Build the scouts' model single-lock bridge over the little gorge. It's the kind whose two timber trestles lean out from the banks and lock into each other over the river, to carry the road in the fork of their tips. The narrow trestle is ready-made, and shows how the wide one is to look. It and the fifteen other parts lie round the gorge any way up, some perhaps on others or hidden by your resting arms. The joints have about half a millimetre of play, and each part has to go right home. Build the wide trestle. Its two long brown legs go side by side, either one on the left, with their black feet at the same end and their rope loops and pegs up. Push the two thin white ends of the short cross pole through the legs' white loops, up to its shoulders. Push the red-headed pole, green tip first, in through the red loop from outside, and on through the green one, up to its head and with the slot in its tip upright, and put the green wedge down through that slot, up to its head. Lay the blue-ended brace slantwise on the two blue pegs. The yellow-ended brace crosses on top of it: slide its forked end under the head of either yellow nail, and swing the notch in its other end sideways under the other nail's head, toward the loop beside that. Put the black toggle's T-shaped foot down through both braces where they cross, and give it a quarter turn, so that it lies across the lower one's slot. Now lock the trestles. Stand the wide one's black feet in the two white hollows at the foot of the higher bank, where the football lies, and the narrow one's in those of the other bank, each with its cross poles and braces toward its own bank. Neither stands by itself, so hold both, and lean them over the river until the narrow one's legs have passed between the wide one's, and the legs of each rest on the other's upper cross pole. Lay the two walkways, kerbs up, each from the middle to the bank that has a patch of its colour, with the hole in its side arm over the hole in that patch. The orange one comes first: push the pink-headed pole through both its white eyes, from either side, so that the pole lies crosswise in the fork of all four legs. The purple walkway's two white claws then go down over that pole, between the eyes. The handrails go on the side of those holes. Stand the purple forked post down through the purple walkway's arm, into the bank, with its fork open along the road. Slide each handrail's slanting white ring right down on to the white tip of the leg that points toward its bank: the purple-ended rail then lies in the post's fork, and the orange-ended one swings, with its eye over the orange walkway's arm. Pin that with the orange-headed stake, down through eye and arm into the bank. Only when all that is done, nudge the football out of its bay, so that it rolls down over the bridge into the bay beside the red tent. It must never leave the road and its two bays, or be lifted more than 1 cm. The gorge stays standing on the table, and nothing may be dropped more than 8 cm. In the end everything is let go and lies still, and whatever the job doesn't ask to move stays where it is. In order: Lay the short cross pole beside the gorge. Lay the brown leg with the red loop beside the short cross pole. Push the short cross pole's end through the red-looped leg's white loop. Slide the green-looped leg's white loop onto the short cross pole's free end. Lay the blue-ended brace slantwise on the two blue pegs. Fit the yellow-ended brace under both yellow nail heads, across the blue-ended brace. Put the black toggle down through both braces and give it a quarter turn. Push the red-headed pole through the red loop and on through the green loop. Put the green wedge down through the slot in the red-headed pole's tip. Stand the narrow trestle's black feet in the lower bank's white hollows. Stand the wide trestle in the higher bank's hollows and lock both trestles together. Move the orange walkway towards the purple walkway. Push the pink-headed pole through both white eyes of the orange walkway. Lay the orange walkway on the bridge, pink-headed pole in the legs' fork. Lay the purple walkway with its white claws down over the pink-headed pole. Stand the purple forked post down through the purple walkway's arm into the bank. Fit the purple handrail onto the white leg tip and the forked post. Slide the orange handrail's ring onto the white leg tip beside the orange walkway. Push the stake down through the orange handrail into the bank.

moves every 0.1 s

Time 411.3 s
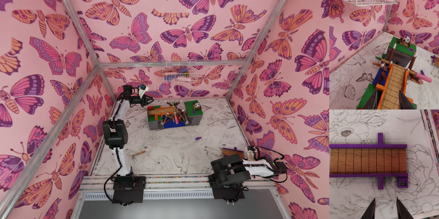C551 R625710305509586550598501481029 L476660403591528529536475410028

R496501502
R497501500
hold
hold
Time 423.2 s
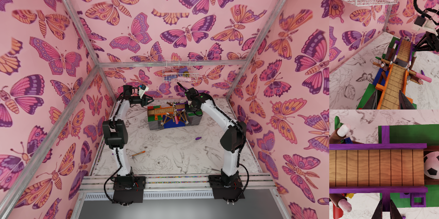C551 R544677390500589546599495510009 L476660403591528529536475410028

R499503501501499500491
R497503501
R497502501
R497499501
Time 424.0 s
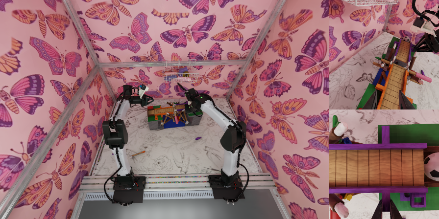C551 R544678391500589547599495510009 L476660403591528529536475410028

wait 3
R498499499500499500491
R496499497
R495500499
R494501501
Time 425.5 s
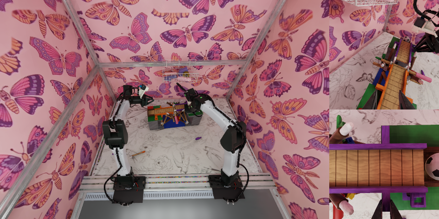C551 R543677390499588547599495511009 L476660403591528529536475410028

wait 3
R500505500499500499491
R500507500
R500508500
R500504500
R500499500501500500491
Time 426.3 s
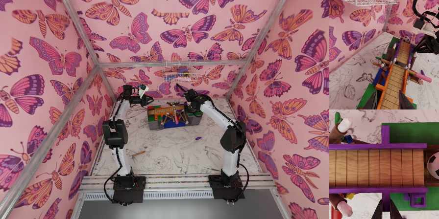C551 R543679390499589546599495511009 L476660403591528529536475410028

R500500501
R500503502
R500502502
hold
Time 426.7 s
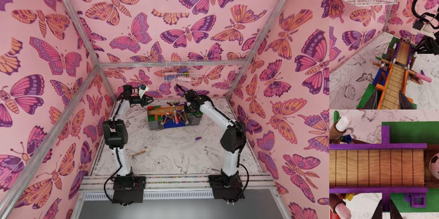C551 R543679390499588547599495511009 L476660403591528529536475410028

R500499501
hold
R500500500
R500501500
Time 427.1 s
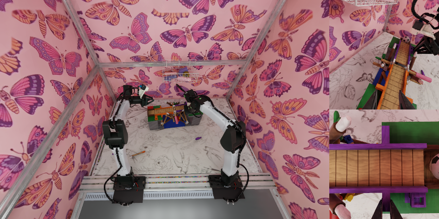C551 R543680390499588547599495511009 L476660403591528529536475410028

R500503500
R500504500
R500507501
R500508501
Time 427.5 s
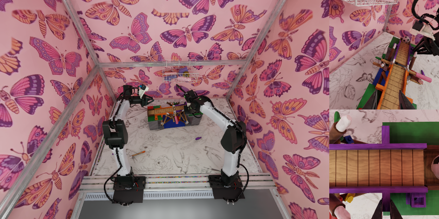C551 R543681390499588548599495512009 L476660403591528529536475410028

R501507500
R501505500
R502503500
R502502500
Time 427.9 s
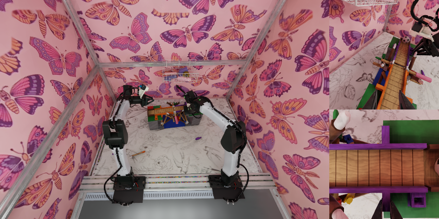C551 R543682390499588548599495512009 L476660403591528529536475410029

R502502500
R502502500
R502502500
R501502500
R501502500
R501502500
R501502500
R500502500
R500502499
R500502499
R501502499
R501503499
R501503499
R500503500
R500503500
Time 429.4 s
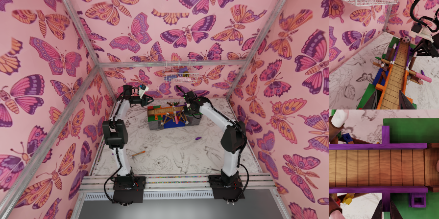C551 R543682390499588548599495512009 L476660403591528529536475410029

R500502500
R500502500
R500502500
R500502500
R500502500
R500502500
R500502500
R500502500
R500502500
R500502500
R500502500
R500502500
R500502500
R500502500499500500514
R500502500499500500512
R500502500499500500510
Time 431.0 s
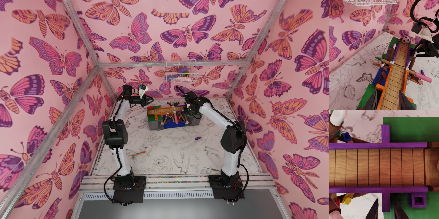C551 R543683390499588547599495512021 L476660403591528529536475410029

hold
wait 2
R498494500
R497487499501500501500
R498481496
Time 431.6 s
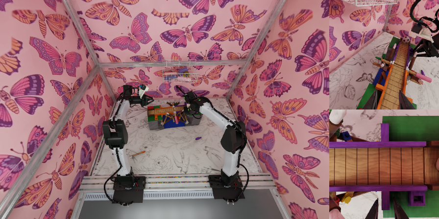C551 R543682390500588547599494512021 L476660403591528529536475410029

R498477493
R500476490501500501500
R500474487501500501500
R499475490
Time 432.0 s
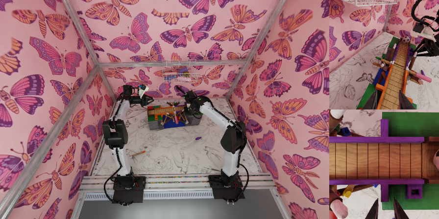C551 R543681387501590544599493512021 L476660403591528529536475410029

R499476493503501502500
R499476496504501503500
R499477498504501503500
R499477498505501503500
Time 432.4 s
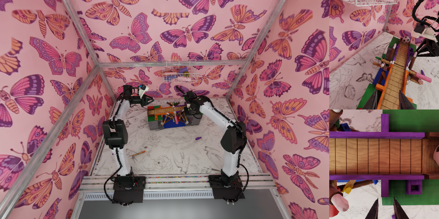C551 R543681386501590543599493512021 L476660403591528529536475410029

R499477499505501503500
R499480499504501503500
R498486500503501502500
R499495500
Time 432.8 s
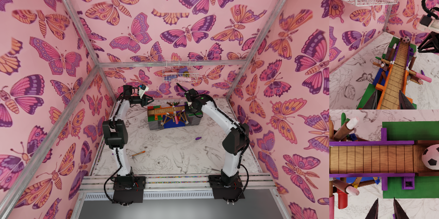C551 R543674386499588547599495511021 L476660403591528529536475410029

R500503499
R500504499
R501504500
R501504500
R500504500
R500504500
R500504500
R500504500
R500504500
R500504500
R505505487497494495500 L491503491494495501500
R509507474495488490500 L482507482487490501500
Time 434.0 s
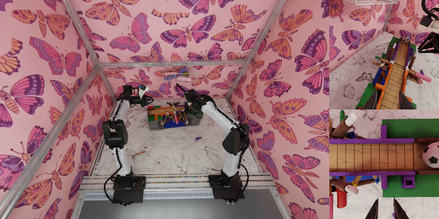C551 R544676385500589545599493512021 L476661401591529529537473411029

R513507459492479484507 L472513470477483502496
R514500450492472481507 L462515466470477503500
R515501448491467479508 L458519462465473503494
R516507449489464478505 L458526460462471503500
